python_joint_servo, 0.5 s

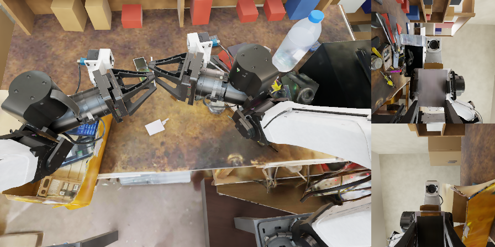R joints 27 100 44 55 -43 90, 351 -3 209, 35 94 -1, -2 0 -100, 34. L joints -28 95 38 55 42 -90, 325 12 209, 34 -94 -2, 3 -1 100, 35. Camera 86 -17 590, 36 -8 -93, -11 -99 4
right.servo_j([0.473, 1.750, 0.772, 0.958, -0.747, 1.568])
right.gripper.move(0.034)
left.servo_j([-0.484, 1.656, 0.665, 0.965, 0.736, -1.576])
left.gripper.move(0.035)

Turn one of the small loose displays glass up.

right.gripper.move(0.031)
left.gripper.move(0.058)
